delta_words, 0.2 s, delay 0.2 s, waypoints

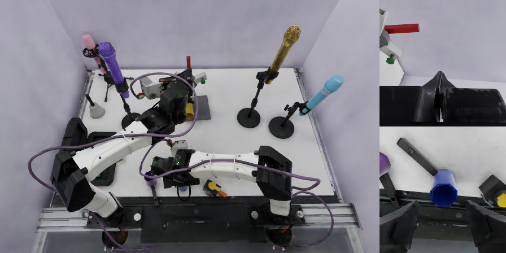R -42 860 271, -5 94 35, 99 1 12, 75. L -15 560 544, -3 8 100, -1 -100 8, 0. Camera 948, -1 86 51, 100 1 0

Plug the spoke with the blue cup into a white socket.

R right 2 down 31 away 7 ccw 1 tipright 1 close 1 L right 0 tipaway 0
